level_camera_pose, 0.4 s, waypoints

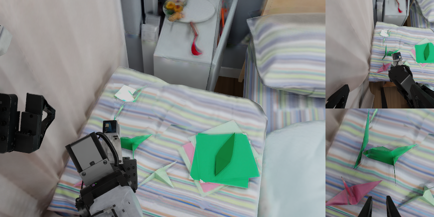R -106 635 256, -2 82 57, 100 -1 4, 23. L -204 326 215, 11 78 62, 98 0 -18, 93. Camera 701, 0 83 55, 100 0 0
R474659314498582557600499504023 L449581304511578562598500482093

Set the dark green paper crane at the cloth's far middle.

R481659320509582557598483509022 L449581304511578562598500482095
